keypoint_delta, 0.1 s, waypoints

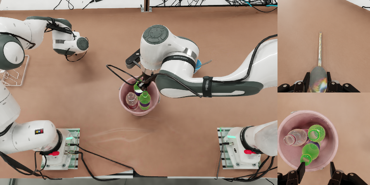R 41 730 286, 0 100 -2, 73 1 69, 54. L -514 1007 670, -59 70 40, 57 0 82, 37. Camera 1027, -1 95 32, 100 2 0

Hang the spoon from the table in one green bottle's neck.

R560496554502501503510500476 L516450488479500468521500529
